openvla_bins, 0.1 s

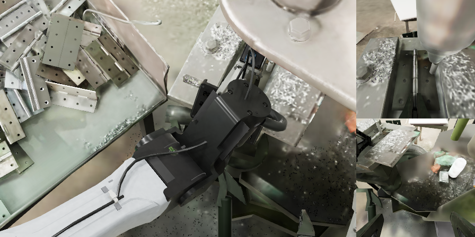R 216 140 593, 10 -55 83, 99 10 -6, 92. L 102 -52 687, 38 -54 75, 90 41 -15, 7. Camera 1297, 0 -37 -93

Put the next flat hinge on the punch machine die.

128 128 128 128 128 128 255 128 128 128 128 128 128 0
